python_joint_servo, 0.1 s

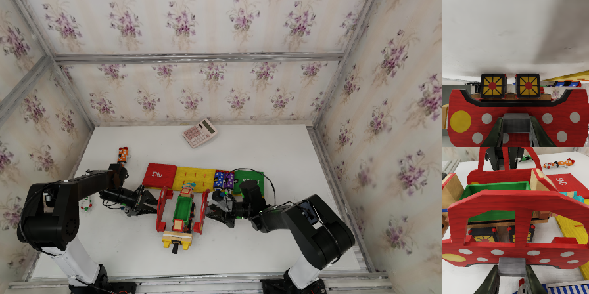R joints 28 95 28 29 -47 -26, 250 -35 64, 16 90 -42, 98 -19 -4, 28. L joints 0 103 56 -49 55 -82, 266 163 67, -7 -83 -56, 100 -9 1, 28. Camera -126 -59 878, 65 -2 -76, -2 -100 1
right.servo_j([0.481, 1.658, 0.490, 0.512, -0.812, -0.451])
right.gripper.move(0.028)
left.servo_j([-0.001, 1.803, 0.973, -0.862, 0.968, -1.433])
left.gripper.move(0.028)

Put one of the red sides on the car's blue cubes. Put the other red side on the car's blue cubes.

right.servo_j([0.495, 1.649, 0.508, 0.568, -0.815, -0.429])
right.gripper.move(0.000)
left.servo_j([-0.027, 1.768, 0.953, -0.841, 1.033, -1.484])
left.gripper.move(0.000)
